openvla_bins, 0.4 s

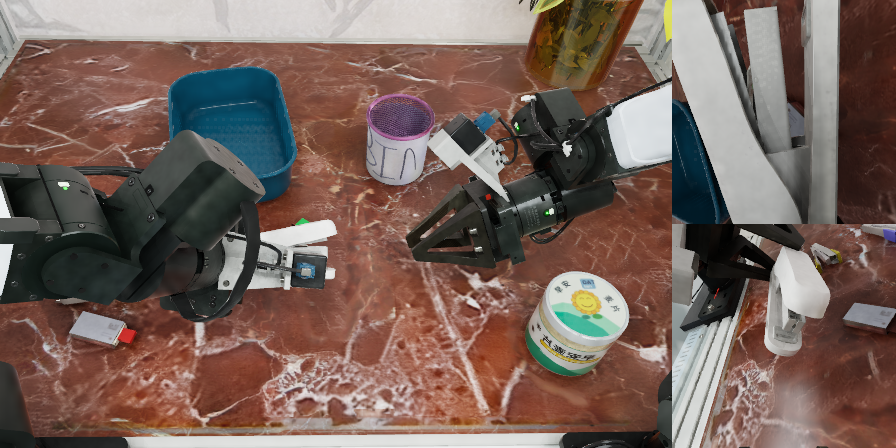R 90 21 597, -93 35 8, -7 -39 92, 29. L -102 29 586, 23 1 97, -10 99 1, 37. Camera 571, 2 -65 -76

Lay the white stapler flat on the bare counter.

105 110 132 149 143 161 21 92 134 132 95 146 147 88
